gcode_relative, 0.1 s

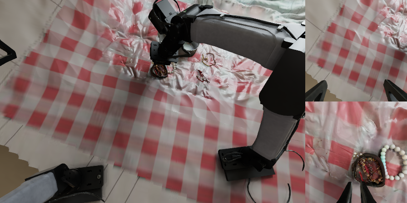R 404 -24 69, 22 22 -95, -7 -97 -24, 15. L 275 356 315, 49 -1 -87, 2 -100 2, 92. Camera 64 58 554, 33 -8 -94, -11 -99 4

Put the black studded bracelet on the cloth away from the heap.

T1 G91 G1 X0.6 Y3.4 Z-0.7 A0.1 B-0.1 C-0.2 S16.5
